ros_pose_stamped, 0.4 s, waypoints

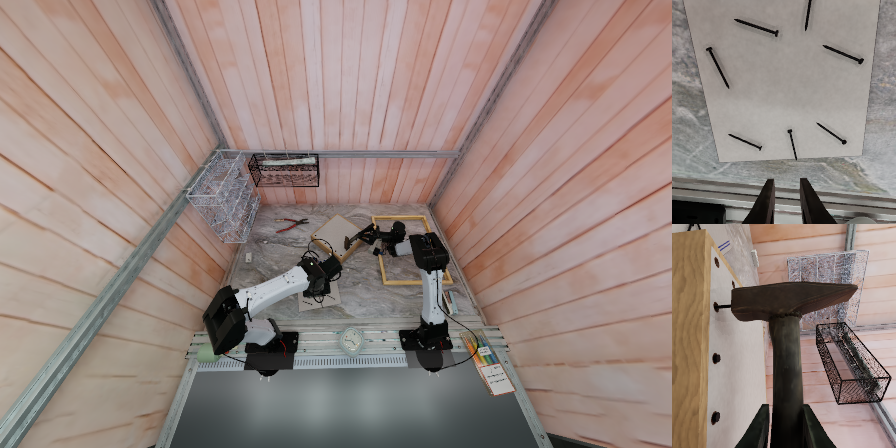R 442 -76 107, 10 100 1, 9 -2 100, 21. L 165 129 99, 15 3 -99, 14 -99 -1, 17. Camera -114 66 878, 63 -2 -77, -2 -100 1
right_pose: {position: {x: 0.4425, y: -0.0757, z: 0.1073}, orientation: {x: 0.068, y: 0.701, z: 0.709, w: 0.001}}
right_gripper: {position: 0.0211}
left_pose: {position: {x: 0.1655, y: 0.1294, z: 0.0988}, orientation: {x: -0.995, y: -0.072, z: -0.075, w: 0.008}}
left_gripper: {position: 0.0167}

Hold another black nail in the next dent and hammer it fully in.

right_pose: {position: {x: 0.4417, y: -0.0761, z: 0.1076}, orientation: {x: 0.072, y: 0.701, z: 0.710, w: 0.008}}
right_gripper: {position: 0.0000}
left_pose: {position: {x: 0.1747, y: 0.1095, z: 0.0979}, orientation: {x: -0.991, y: -0.118, z: -0.054, w: -0.036}}
left_gripper: {position: 0.0177}
